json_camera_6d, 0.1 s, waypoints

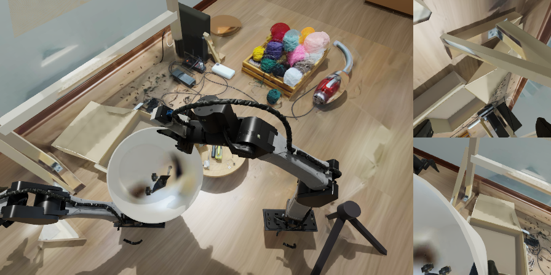R -119 -20 582, -89 -7 44, 22 -93 29, 8. L -694 223 785, -6 -16 99, -63 -76 -16, 93. Camera 1076, -1 -51 -86
{"right": {"position": [-0.119, -0.020, 0.582], "rotation": [-0.391, -0.358, -0.848, 0.216, -0.931, 0.293], "gripper": 0.008}, "left": {"position": [-0.694, 0.223, 0.785], "rotation": [-0.775, 0.629, 0.059, -0.629, -0.761, -0.160], "gripper": 0.093}}

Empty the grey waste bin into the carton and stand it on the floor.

{"right": {"position": [-0.157, -0.087, 0.549], "rotation": [-0.230, -0.276, -0.933, 0.422, -0.892, 0.160], "gripper": 0.000}, "left": {"position": [-0.694, 0.222, 0.785], "rotation": [-0.776, 0.628, 0.058, -0.628, -0.762, -0.159], "gripper": 0.093}}
